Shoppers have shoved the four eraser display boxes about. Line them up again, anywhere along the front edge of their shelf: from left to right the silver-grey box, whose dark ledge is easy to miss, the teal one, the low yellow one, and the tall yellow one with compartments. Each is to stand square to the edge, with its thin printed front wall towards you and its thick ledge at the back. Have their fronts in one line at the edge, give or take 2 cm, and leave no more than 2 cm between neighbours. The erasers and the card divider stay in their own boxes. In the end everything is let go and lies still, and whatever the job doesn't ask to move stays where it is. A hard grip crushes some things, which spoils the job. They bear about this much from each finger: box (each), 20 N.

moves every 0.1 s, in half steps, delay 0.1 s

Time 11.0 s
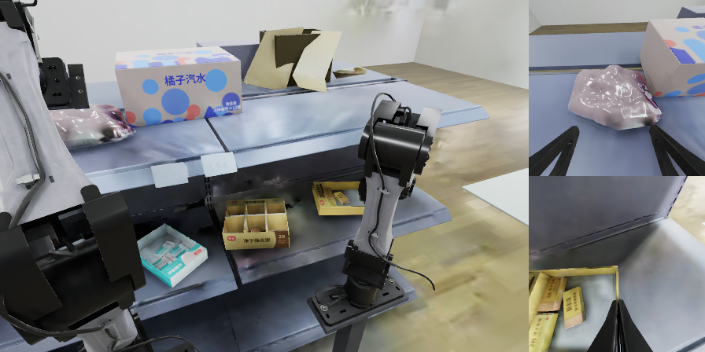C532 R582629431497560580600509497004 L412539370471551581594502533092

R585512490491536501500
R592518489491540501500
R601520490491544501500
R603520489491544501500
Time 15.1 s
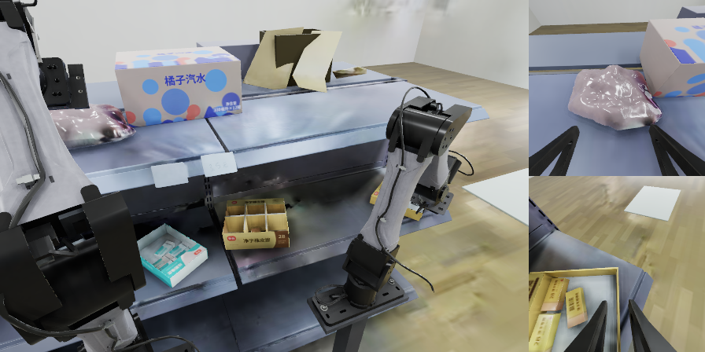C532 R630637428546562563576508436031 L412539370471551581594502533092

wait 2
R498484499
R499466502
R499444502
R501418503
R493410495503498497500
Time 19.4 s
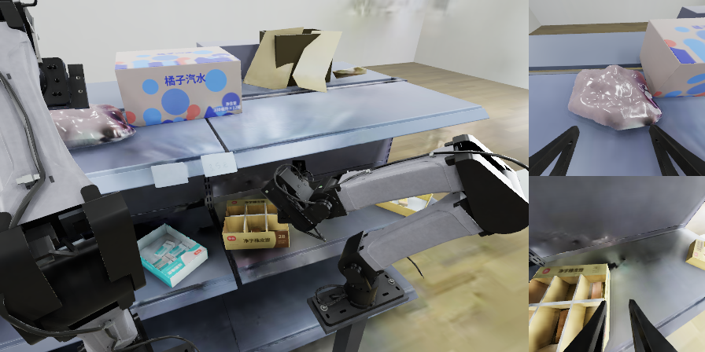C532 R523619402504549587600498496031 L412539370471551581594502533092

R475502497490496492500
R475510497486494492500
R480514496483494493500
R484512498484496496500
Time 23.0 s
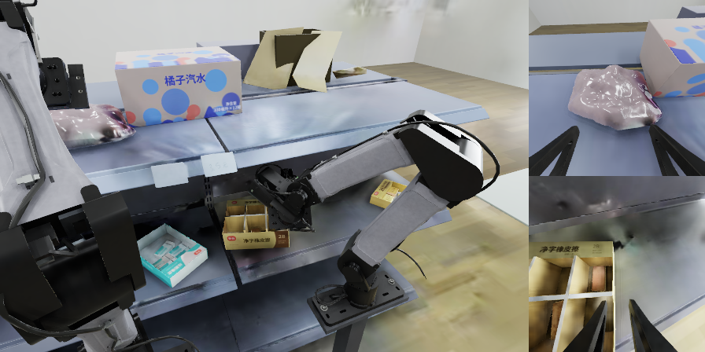C532 R519631402508570571600492498031 L412539370471551581594502533092

R489510496493496506500
R489508496493496506500
R489508496494496504500
R489508496494496504500
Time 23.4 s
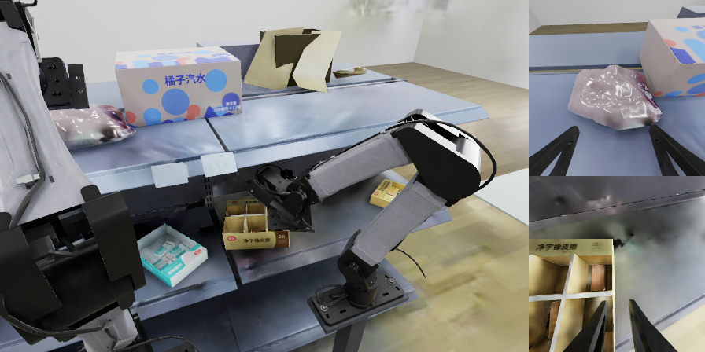C532 R519631402507571570600492498031 L412539370471551581594502533092

R490506498496496505500
R492504499
R494502500
R496500500
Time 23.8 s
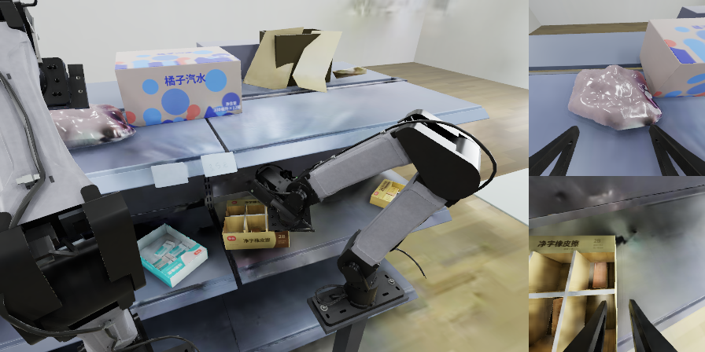C532 R518632401505573568600493499031 L412539370471551581594502533092

hold
hold
R499500502501500498474
R500502500501500498473
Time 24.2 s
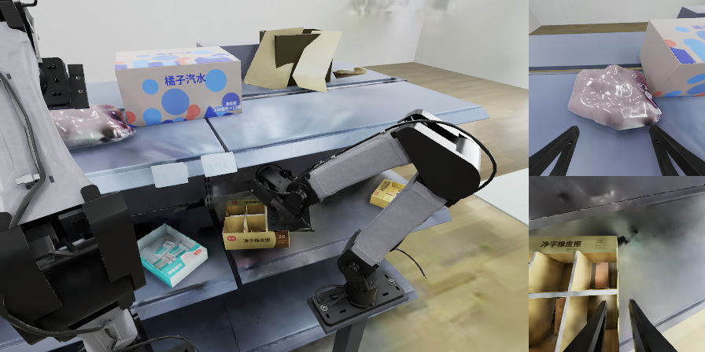C532 R518632401504573569600494499025 L412539370471551581594502533092

R500502500501500498487
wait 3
R502492501
R502486501
R502478501
R502472501
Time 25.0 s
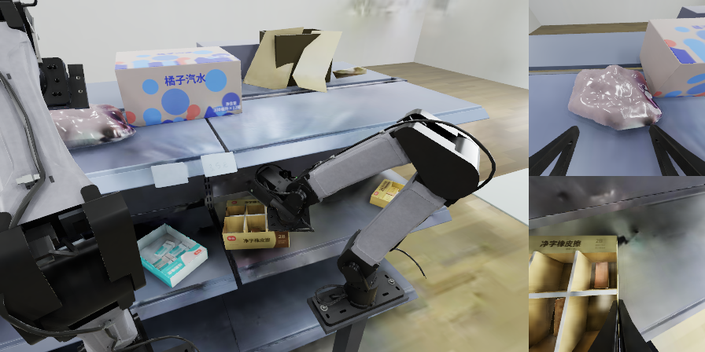C532 R518632401505573568600494500003 L412539370471551581594502533092

R502474501
R502478501
R502480501
R502480501
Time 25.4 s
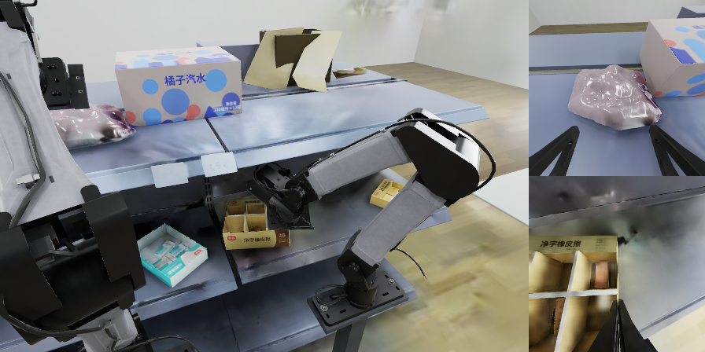C532 R518631401506573568600492500003 L412539370471551581594502533092

R502480501
R499482502
R499488504
R499494504
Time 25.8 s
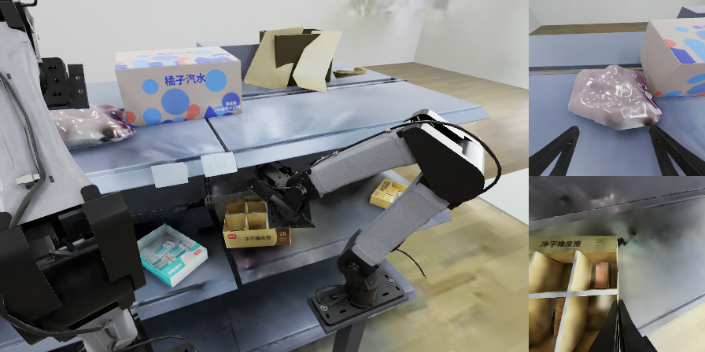C532 R518629401505573568600493500003 L412539370471551581594502533092

R499496502
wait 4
R524496483499502497500
R546496464495502492500
R549498463495502492500
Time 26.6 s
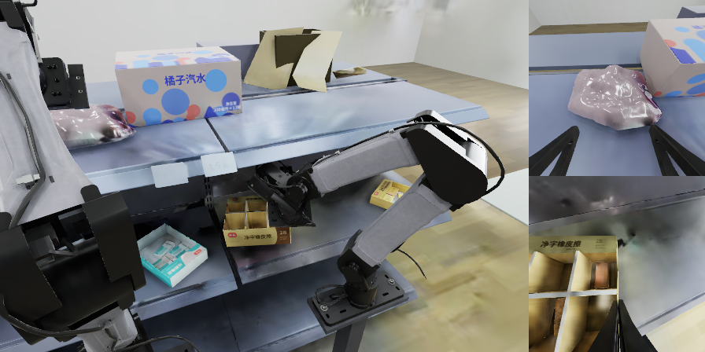C532 R519628400505573569600494499003 L412539370471551581594502533092

R559514454492496488500
R570530446489492485500
R571534444487484484500
R563534449485476483500
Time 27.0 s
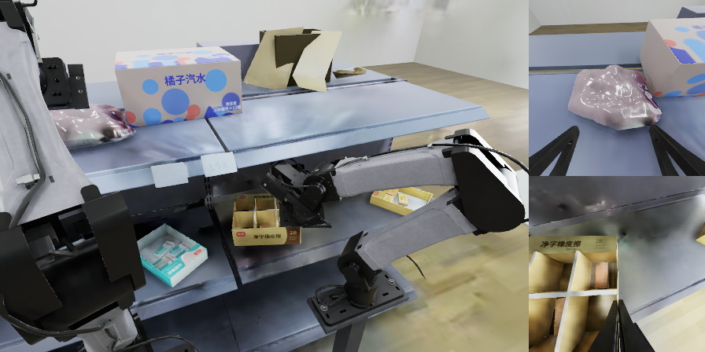C532 R526624396503572570600495500003 L412539370471551581594502533092

R549534463484470485500
R541536473484468487500
R532534489487464490500
R520530499488460493500
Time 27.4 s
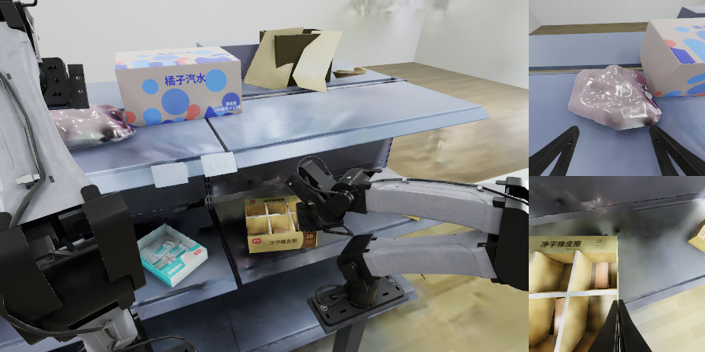C532 R534624393498571570600495507003 L412539370471551581594502533092

R516522513493458495500
R508516523498454499500
R510506534506454502500
R509496544513454505500
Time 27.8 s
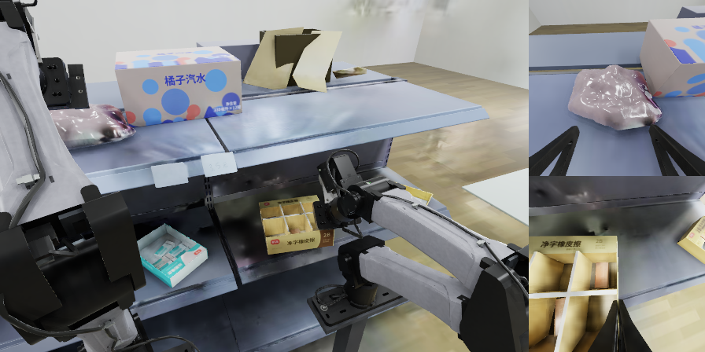C532 R545625395499573568599492510003 L412539370471551581594502533092

R510490551517452505500
R512486558520452504500
R515488560517452500500
R522482564520452499500
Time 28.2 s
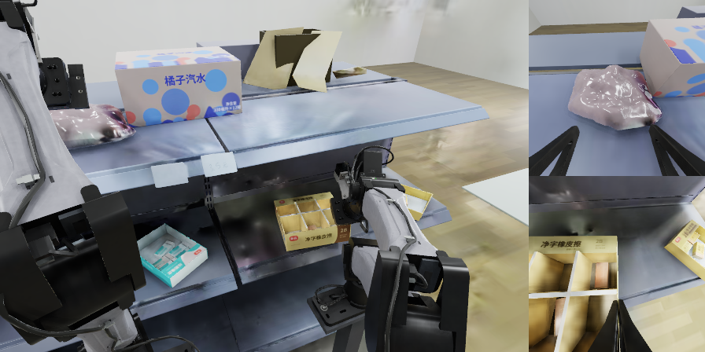C532 R556626399499574568599490513003 L412539370471551581594502533092

R513470561523456501500
R523462567528460500500
R533462569527462502500
R537470564523468502500
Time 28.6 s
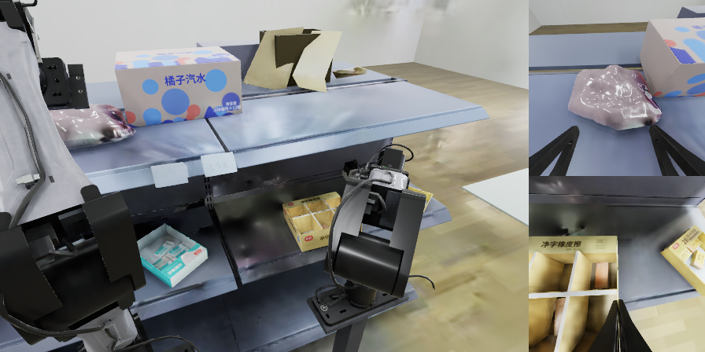C532 R564627404494575566597489522003 L412539370471551581594502533092

R536482561519470505500
R527488558519470505500
R523490552519474507500
R516494547518478509500
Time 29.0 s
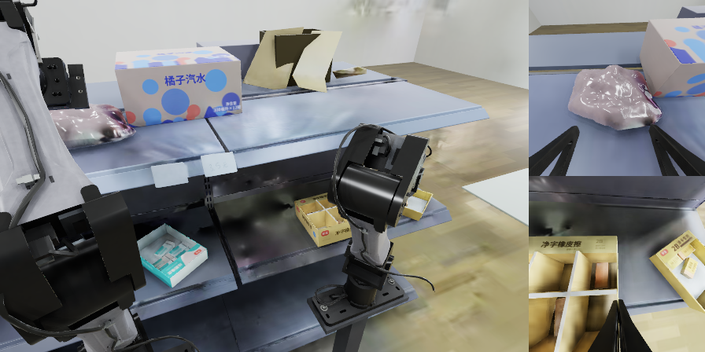C532 R573627410490576564596489527003 L412539370471551581594502533092

R506496539518482509500
R501498535517484511500
R495496528517484511500
R492500520515488512500
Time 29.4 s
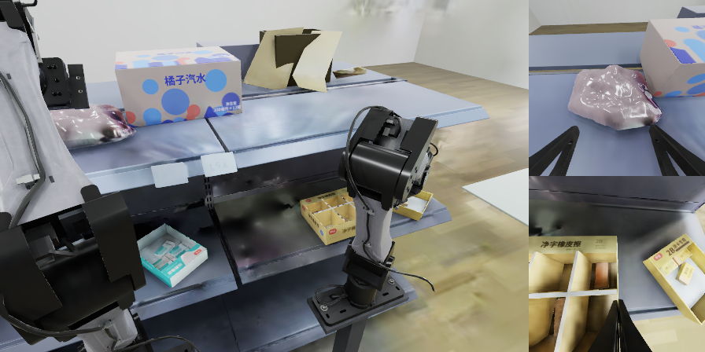C532 R578629414489576564595489530003 L412539370471551581594502533092

R486504514513490511500
R483508511510490513500
R483514506508492514500
R480520503505492515500
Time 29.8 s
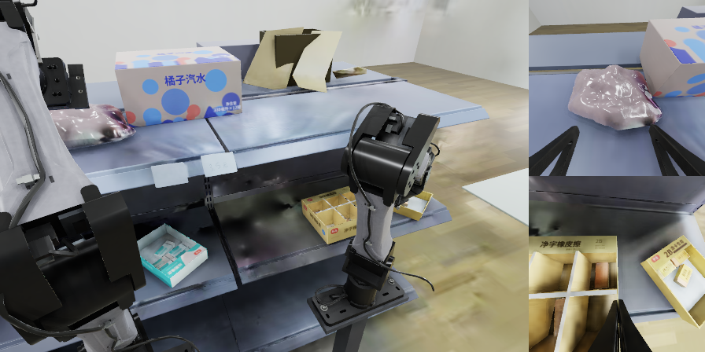C532 R579629415488575565595489530003 L412539370471551581594502533092

R478520500505492515500
R478518500505492515500
R478516500507492516500
R478514500507492516500
